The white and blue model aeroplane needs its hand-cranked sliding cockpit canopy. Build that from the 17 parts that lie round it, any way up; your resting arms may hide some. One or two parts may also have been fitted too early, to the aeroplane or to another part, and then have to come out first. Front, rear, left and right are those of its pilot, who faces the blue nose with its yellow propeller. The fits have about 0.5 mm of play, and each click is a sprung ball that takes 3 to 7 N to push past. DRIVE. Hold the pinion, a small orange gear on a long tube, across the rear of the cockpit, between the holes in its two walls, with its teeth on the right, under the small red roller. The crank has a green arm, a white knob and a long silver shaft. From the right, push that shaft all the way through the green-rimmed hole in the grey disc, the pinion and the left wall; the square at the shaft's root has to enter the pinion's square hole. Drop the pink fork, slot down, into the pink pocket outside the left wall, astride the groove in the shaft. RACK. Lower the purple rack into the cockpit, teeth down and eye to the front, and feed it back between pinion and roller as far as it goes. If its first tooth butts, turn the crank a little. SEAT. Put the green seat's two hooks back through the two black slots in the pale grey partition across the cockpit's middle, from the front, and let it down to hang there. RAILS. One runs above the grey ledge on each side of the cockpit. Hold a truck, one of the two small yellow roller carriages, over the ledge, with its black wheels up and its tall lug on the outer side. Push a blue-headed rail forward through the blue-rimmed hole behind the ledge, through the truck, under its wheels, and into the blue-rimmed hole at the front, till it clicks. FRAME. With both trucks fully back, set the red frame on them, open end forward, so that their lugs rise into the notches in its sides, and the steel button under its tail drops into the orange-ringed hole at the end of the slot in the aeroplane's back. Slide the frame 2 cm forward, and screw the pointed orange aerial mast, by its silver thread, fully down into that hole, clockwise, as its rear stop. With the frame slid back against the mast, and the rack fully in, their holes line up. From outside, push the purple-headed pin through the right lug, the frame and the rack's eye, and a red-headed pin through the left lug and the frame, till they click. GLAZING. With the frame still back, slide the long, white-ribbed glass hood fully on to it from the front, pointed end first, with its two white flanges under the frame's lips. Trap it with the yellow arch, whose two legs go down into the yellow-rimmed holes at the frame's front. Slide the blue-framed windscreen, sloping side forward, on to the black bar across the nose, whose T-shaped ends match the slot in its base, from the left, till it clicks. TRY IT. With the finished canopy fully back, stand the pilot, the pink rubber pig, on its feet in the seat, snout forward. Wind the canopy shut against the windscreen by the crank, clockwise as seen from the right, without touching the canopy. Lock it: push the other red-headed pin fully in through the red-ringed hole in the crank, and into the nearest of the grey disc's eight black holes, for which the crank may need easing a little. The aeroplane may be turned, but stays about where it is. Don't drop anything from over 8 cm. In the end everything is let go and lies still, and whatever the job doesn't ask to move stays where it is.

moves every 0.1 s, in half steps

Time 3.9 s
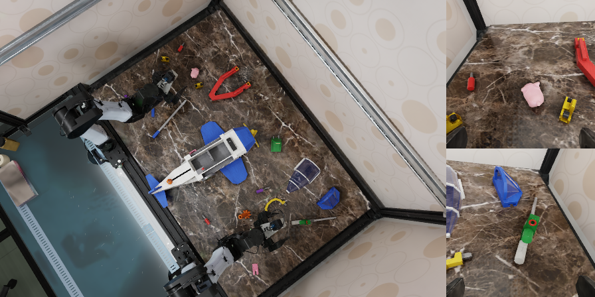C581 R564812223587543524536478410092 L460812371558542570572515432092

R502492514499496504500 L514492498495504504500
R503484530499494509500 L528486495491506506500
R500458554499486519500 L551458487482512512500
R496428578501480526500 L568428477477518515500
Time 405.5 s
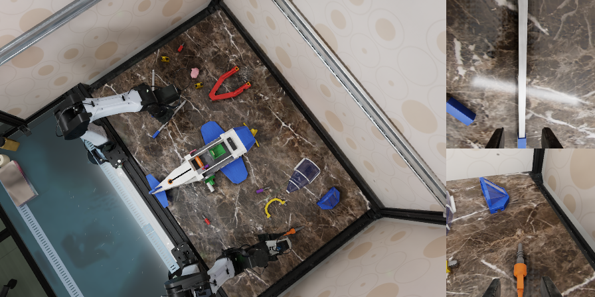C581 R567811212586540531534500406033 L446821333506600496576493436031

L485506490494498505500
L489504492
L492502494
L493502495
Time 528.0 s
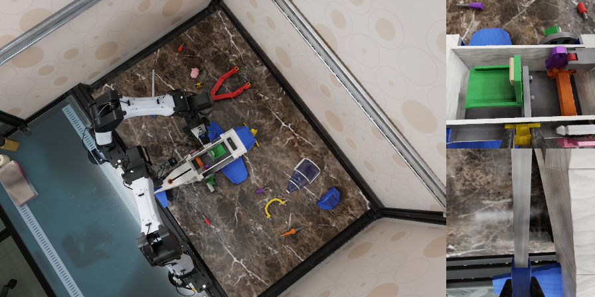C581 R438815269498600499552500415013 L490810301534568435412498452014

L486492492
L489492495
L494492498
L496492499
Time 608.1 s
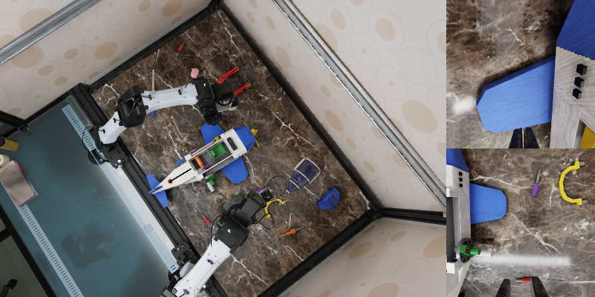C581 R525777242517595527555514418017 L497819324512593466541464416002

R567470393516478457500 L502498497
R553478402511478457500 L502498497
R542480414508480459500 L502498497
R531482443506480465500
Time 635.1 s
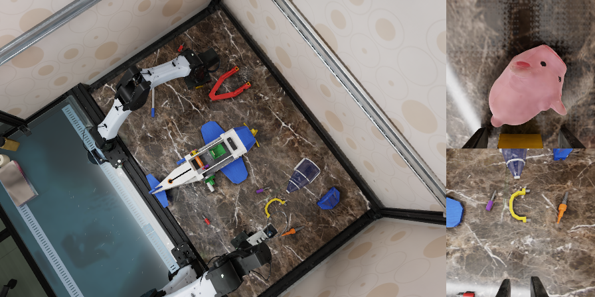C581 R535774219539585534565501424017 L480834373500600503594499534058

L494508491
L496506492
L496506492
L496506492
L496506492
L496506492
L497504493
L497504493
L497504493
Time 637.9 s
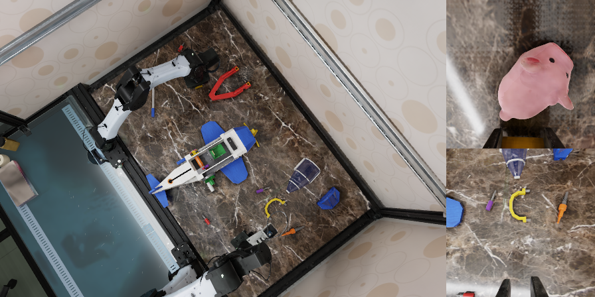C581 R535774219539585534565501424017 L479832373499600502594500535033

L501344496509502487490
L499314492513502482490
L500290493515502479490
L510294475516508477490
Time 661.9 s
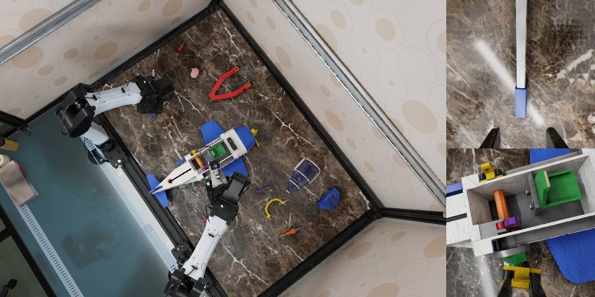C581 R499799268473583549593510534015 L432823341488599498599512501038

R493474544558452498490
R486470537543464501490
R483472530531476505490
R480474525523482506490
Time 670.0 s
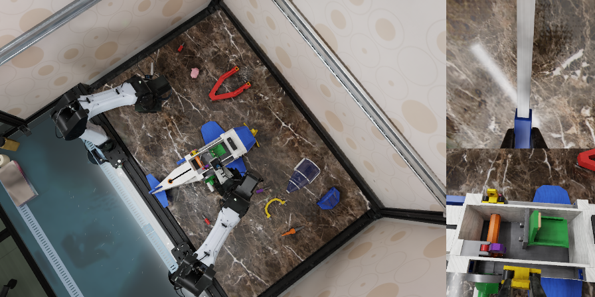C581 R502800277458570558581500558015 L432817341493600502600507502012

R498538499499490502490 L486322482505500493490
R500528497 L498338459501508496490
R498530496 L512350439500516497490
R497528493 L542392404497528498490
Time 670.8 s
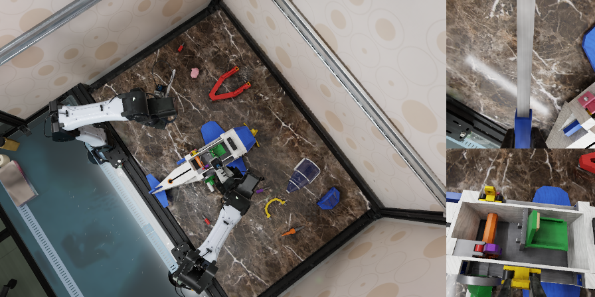C581 R502801278457569559580498560015 L448785316503600505595499468012

R495528489495498504490 L530474342490532493490
R494528488494498505490 L518478338489530495490
R494528488494498505490 L509482337490530497490
R494528488494498505490 L500488335490530500490
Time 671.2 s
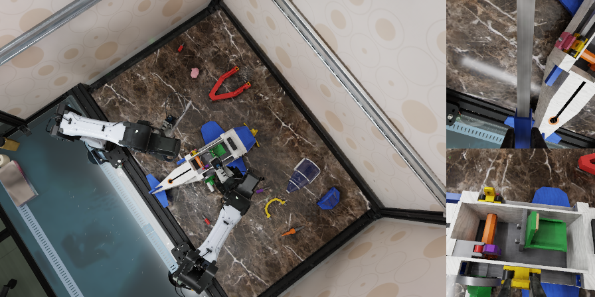C581 R502801279457569559580497561015 L452783290506600502584496446012

R494528488494498505490 L493492335490530503490
R495528487494498505490 L476498338492528504490
R495528487494498505490 L463502343491528506490
R495530487494498505490 L441504349493528507490
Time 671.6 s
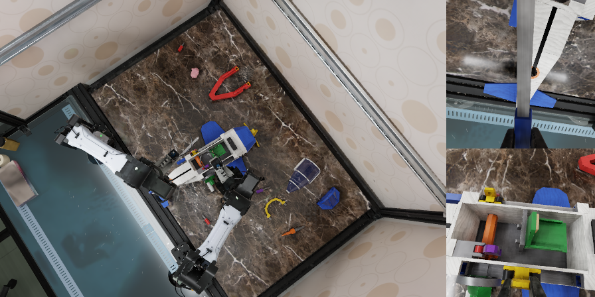C581 R502801279457568559579497561015 L448785264503600500571498429012

R495530487492498504490 L427504354494528508490
R495530487492498504490 L410508364495526507490
R495530487492500504490 L400512372497526508490
R495530487492500504490 L410550399497518508490
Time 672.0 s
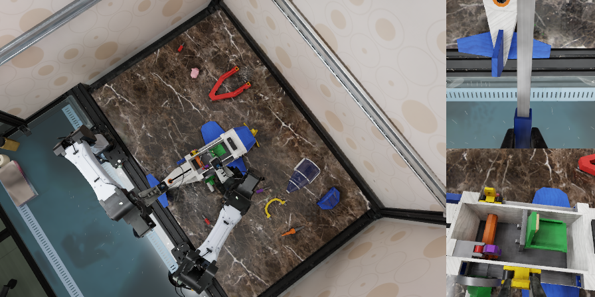C581 R502801279457568559579497561015 L434788243500600501555501416012

R495528487492500504490 L429584420495512507490
R495530487492500504490 L467616454495502504490
R493530485492500504490 L494626474493498503490
R493530485492500504490 L521596481488496499490
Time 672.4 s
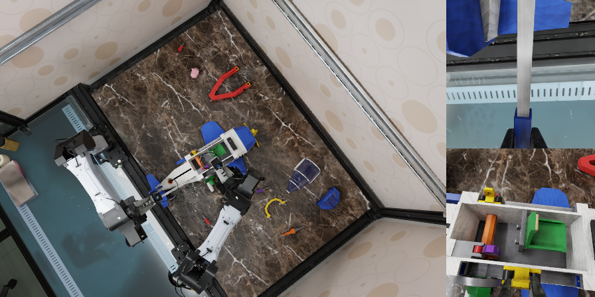C581 R502801279457568559579497561015 L426806239496600505550506414012

R493530485492500504490 L534562483485496497490
R495528487492498504490 L536530484486496495490
R495528487492498504490 L527516490490500497490
R495528487492500504490 L513512492493502500490
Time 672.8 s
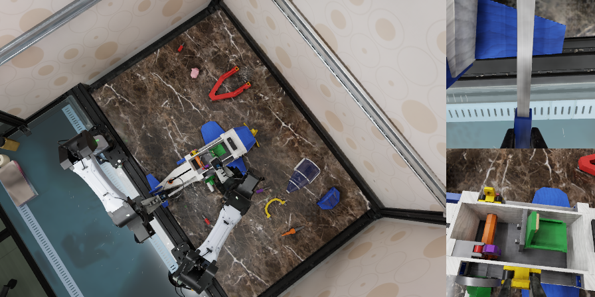C581 R502801279457568559579497561015 L432812238498600500552501415012

R495526487492500504490 L506512495
R495528487492500504490 L502508497
R495528487492500504490 L498504496
R495528487492500504490 L497502498
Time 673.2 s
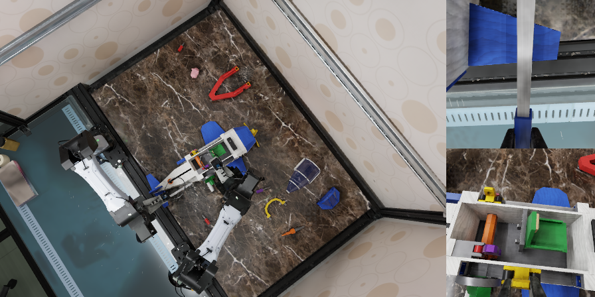C581 R502801279457568559579497561015 L433813238499600500552500414012

R495528487492500504490 L497502498
R495528487492500504490 L497502498
R494524488492500504490 L497502498
R499518492 L497502498
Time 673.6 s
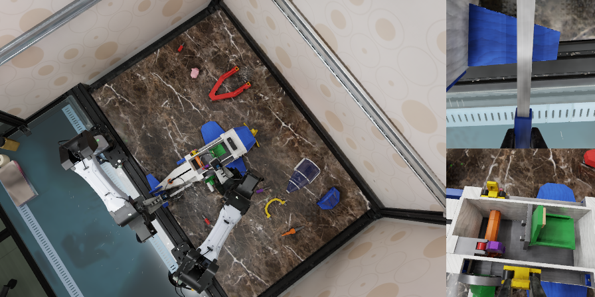C581 R502804277456569558579500561015 L433813238499600500552500414012

R499510494 L495502497
R501504496 L495502497
R501504496 L496502499
R500504497 L496502499
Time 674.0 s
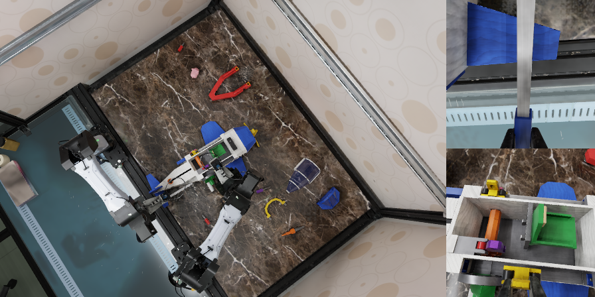C581 R502804277456569557580500561015 L432813238498600499552500414012

R500504497 L496502499
R500504497
R500504497
R500504497
R500504497
R500504497
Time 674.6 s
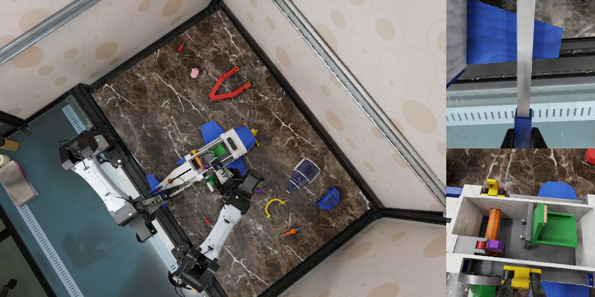C581 R502804277456569557580501561015 L432813238497600499552500414012

R500502497
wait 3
R502502497 L502498497
R505504496497502498490 L503498495
R504508498 L505498496502500501490
R504512498 L507498497
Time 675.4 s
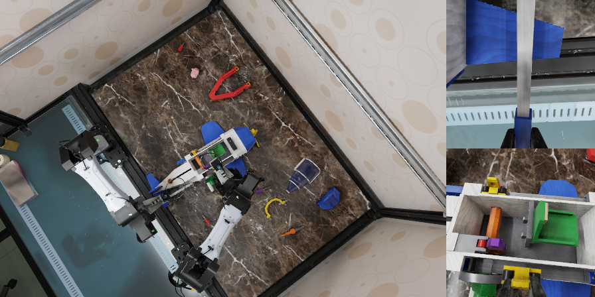C581 R502805277456570557580501561015 L432814238497600499552501414012

R503516500 L508498499
R502520501 L511494498
R503520502 L511494498502500501490
R502520504 L513494499
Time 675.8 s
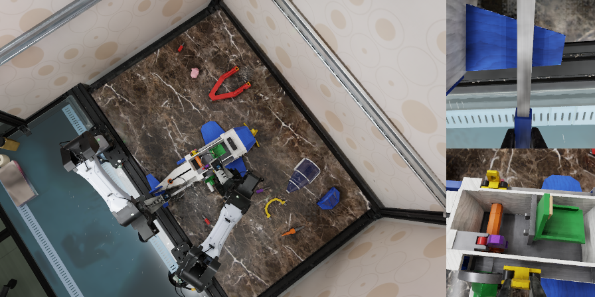C581 R501807276455570556580503560015 L433815238496600500552502414012

R499518504 L512494501
R498518503 L510494503
R497514505 L509492501
R501504506503504495490 L509492501
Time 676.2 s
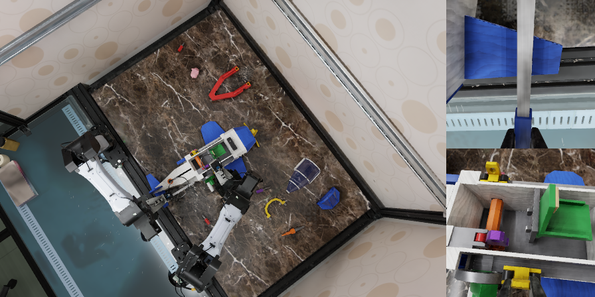C581 R501810276456570556580502560015 L434815239496600500552502414012

R503492507505504493490 L510492503
R503484507506502492490 L510494503
R501480508506502492490 L509492501
R497482505506502495490 L507492500
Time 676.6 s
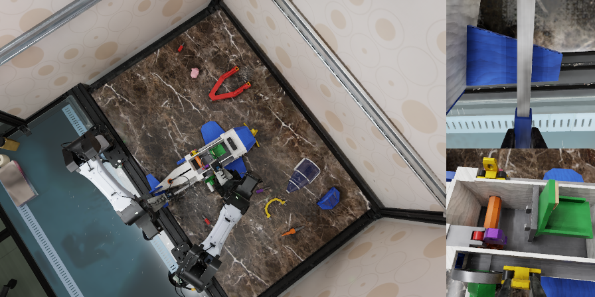C581 R501811276457571556580502560015 L435815239496600500552502415012

R490484503506502495490 L507492500
R484486501506502495490 L509492501
R486482502506500495490 L509492501
R483484500505500496490 L507492500
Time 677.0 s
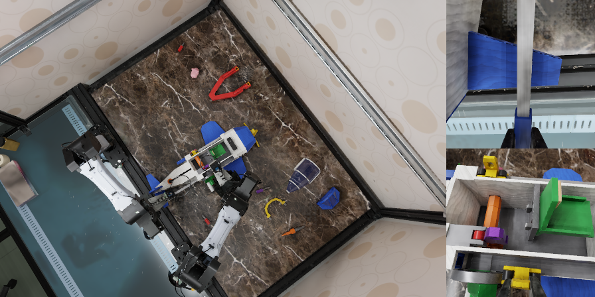C581 R501811275458570557581500559015 L436815240496600500552502414012

R477484498 L507492500
R476486495 L507492497
R475486494 L504492501
R473486493 L502494501
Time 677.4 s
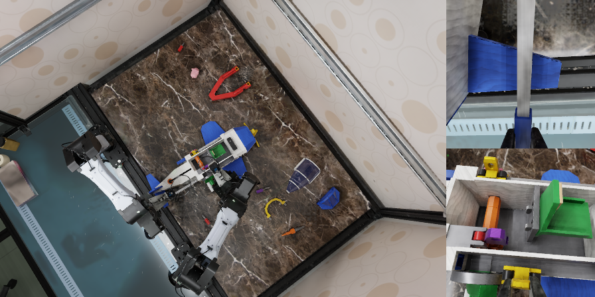C581 R501811275460570559581497559015 L437815240496600500552502414012

R472492495 L502494501
R469498495498496506490 L502494501
R469502495497494508490 L502494501
R470500493497494508490 L500494500
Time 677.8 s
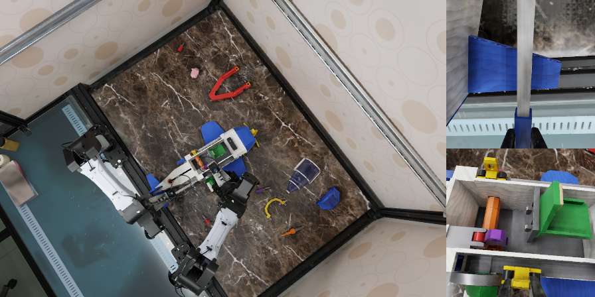C581 R501811276460570560581496558015 L437815240496600500552502414012

R469500492494494508490 L500494500
R469500492494494508490 L500494500
R470500493497494508490 L500494500
R472500495497494508490 L500494500
R472500495497494508490 L500494500
R470500493497494508490 L501494498
R470500493497494508490 L501496498
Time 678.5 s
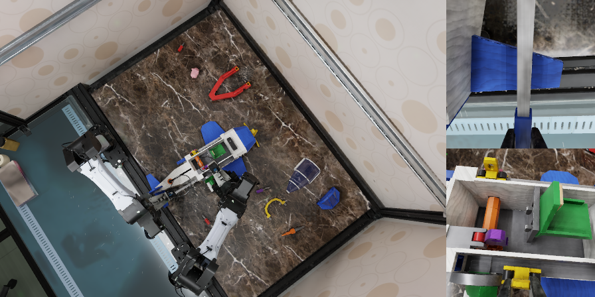C581 R501811276460570560581496558015 L436815241495600501552503414012

R470500493497494508490 L501496498
R470500493497494508490 L501496498
R470500493497494508490 L501496498
R500500500500500500490 L500500500
R500500500
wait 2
R500496503
R499494504502498501490
R500494507499498504490
R499494512497496505490
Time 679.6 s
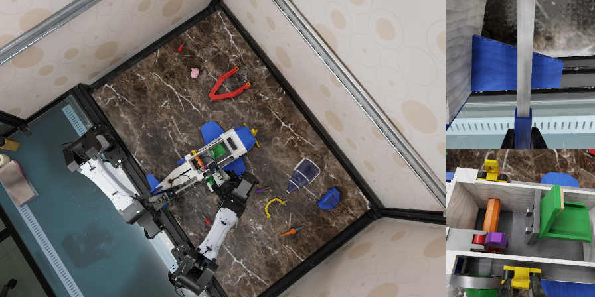C581 R500811276460570559581496559015 L436815241495600501552503414012

R498494516496496509490
R497494518496496509490
R500496510498498506490
R502498504
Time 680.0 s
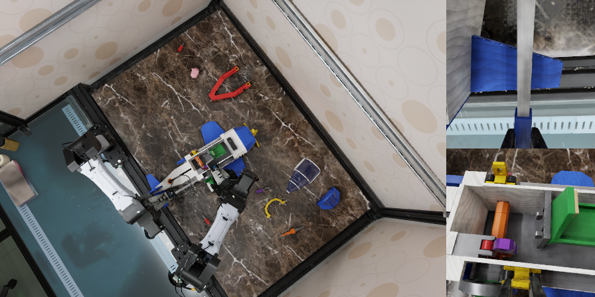C581 R498812276454570554579504561015 L436815241496600501552503414012

R513494509
R518492513506502495490
R520492514506502495490
R520492514506502495490
R520492514507502493490
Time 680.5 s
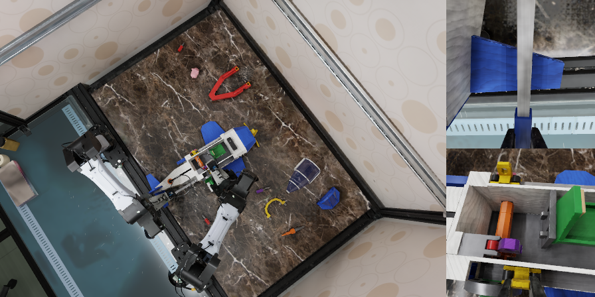C581 R497812276453570554579506561015 L436815241496600501552503414012

R521492515507502493490
R521492515507502493490
R521492515507502493490
R521492515507502493490
R521492515507502493490
R521492515507502493490
R520492514507502493490
R517492514505502493490
R515490513505502493490
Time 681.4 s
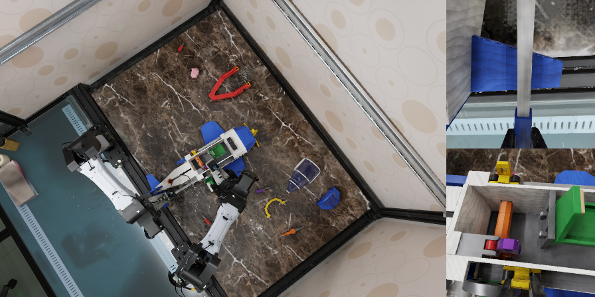C581 R497812276453570554579506561015 L436815241496600501552503414012

R515492513505502493490
R500500500500500500490
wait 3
R504498498 L502498501
R504496498500502497490
R502494497503502495490
R501492496505504493490
R502488494506504492490
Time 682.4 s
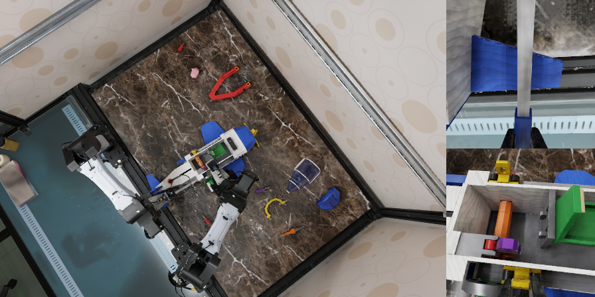C581 R497812276453570554579505561015 L436815241496600501552503414012

R503482492510504490490
R505482493507504490490
R505486493506504492490
R503494495501504496490
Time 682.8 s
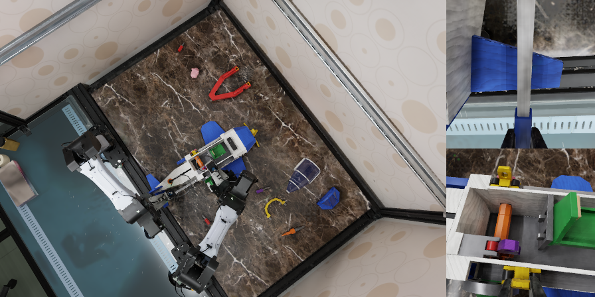C581 R497811276455569557579501561015 L436815241496600501552503414012

R502498494500502497490
R501498496
R502498494
R502498494
R502498494
R501498496
R499498494
R502498494
R502498494
R502498494
R501498496
R502498494
R502498494
R502498494
R501498496
R501498496
R501498496
R502498494
R502498494
R501498496
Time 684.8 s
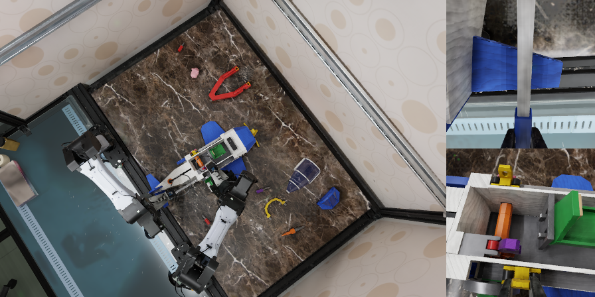C581 R497811275455569557579501561015 L437815241496600501552503414012

R501498496
R502498497
R502498497
R502498497
R502498497
R502498497
R501498498 L500504500503500502490
R500498500 L499510502505502503490
R499498502 L499518504507502505490
R502498501 L500520507507502505490
R503500500 L503520510508500503490
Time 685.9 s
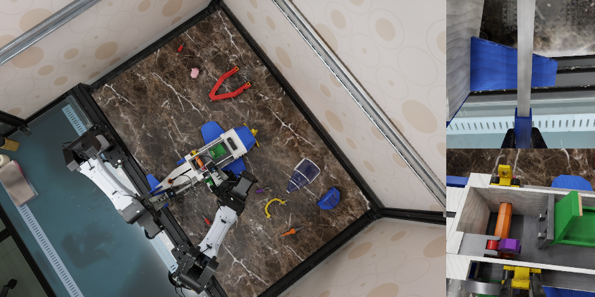C581 R497811276455569557579501561015 L437814240496600500551502414012

L506520512508500503490
L510518514508500503490
L511518513507500505490
L512520514507500505490
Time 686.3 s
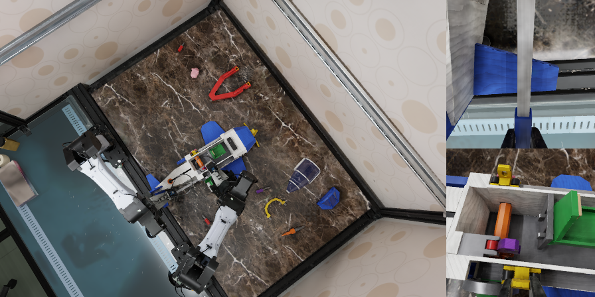C581 R497811276456569557579500561015 L438814241496600501551503414012

L517520514507500505490
R500500500500500500490 L500500500500500500490
L500500500
hold
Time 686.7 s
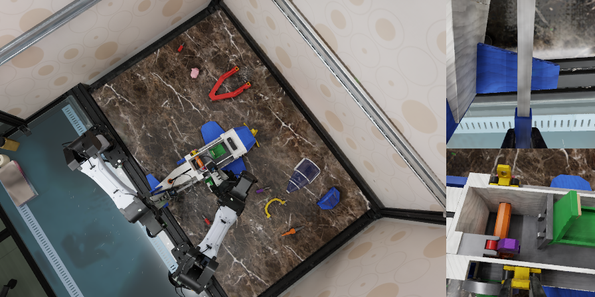C581 R497811276456569557579500561015 L438813242495600501550503414012

hold
L500508503
L498512503503500500490
L496514502
L496516502502498497490
L497520500
L496522499503496495490
L500514497
L501508496501496498490
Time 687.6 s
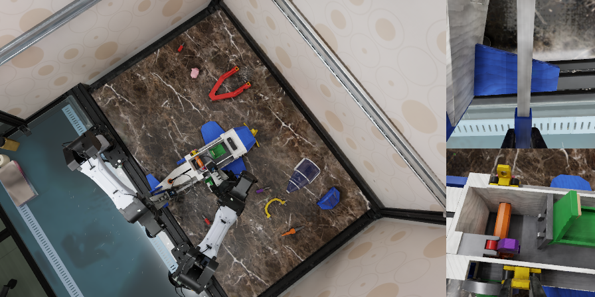C581 R497811276456569557579500561015 L438814241496600501551503414012

L501506498
L500506497
L500506497
L500506497
L500506497
L500506497
L500506497
L500506497
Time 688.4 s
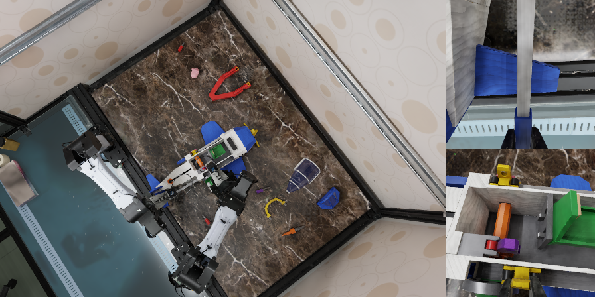C581 R497811276456569557579500561015 L438814242497600501552503414012

L500506497
L500506497
L500506497
L498506499
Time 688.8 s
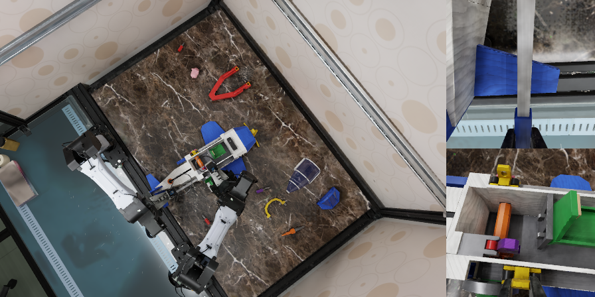C581 R497811276456569557579500561015 L438814241497600501552502415012

L500506500
L500506500
L499506502
L499506502
L499506502
L499506502
L499506502
L499504502
L499504502
L497504500
L497504500
L497502500
hold
L502504504500500500490
L505504506500502497490
L507504507
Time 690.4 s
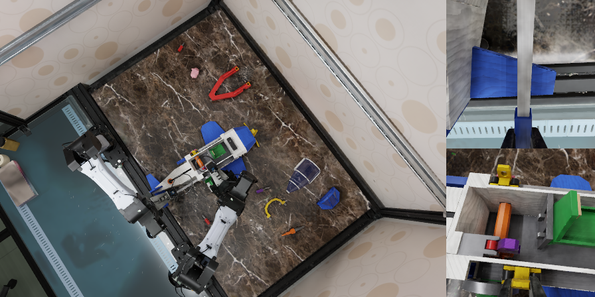C581 R497811276456569557579500561015 L439814241498600501553502415012

L507504510
L509502511
L512502514
L516502516
L517502517
